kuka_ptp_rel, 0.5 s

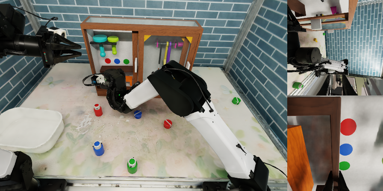R joints 52 144 93 50 51 -90, 480 95 127, 100 1 -2, 2 2 100, 8. L joints 9 81 72 -53 78 -25, 302 187 315, 25 -95 -19, -2 -20 98, 21. Camera -118 -12 522, 74 -2 -68, 1 -100 3

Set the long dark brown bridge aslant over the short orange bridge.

R: PTP_REL {A1 0.27, A2 2.46, A3 -0.45, A4 2.41, A5 0.45, A6 -0.19}
R: GRIP(0.0)
